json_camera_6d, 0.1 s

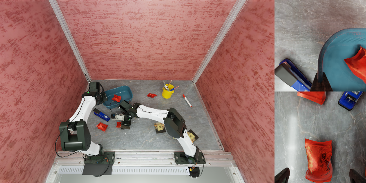R -111 242 857, -44 58 69, -3 -77 63, 91. L -272 65 876, -3 14 99, 93 -37 8, 3. Camera 884, 1 -62 -78
{"right": {"position": [-0.111, 0.242, 0.857], "rotation": [-0.897, -0.263, -0.356, -0.026, -0.772, 0.635], "gripper": 0.091}, "left": {"position": [-0.272, 0.065, 0.876], "rotation": [-0.378, -0.918, 0.121, 0.925, -0.371, 0.078], "gripper": 0.003}}

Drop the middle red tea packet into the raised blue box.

{"right": {"position": [-0.117, 0.253, 0.869], "rotation": [-0.892, -0.261, -0.369, -0.035, -0.774, 0.633], "gripper": 0.092}, "left": {"position": [-0.272, 0.065, 0.876], "rotation": [-0.378, -0.918, 0.122, 0.925, -0.371, 0.078], "gripper": 0.000}}
